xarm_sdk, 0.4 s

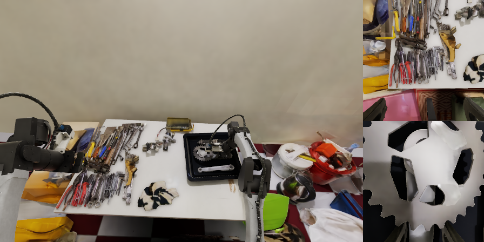R 521 -238 21, 9 44 -90, 98 10 15, 42. L 271 341 312, 47 0 -88, -1 -100 0, 93. Camera -42 -30 858, 70 -1 -71, 2 -100 4
right.set_servo_cartesian([521.0, -238.3, 21.4, 170.6, -24.8, 99.8])
right.set_gripper_position(384)
left.set_servo_cartesian([271.3, 341.4, 311.9, -179.8, -28.0, -0.9])
left.set_gripper_position(850)

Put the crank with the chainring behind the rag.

right.set_servo_cartesian([523.4, -237.9, 47.1, 167.6, -24.3, 101.1])
right.set_gripper_position(0)
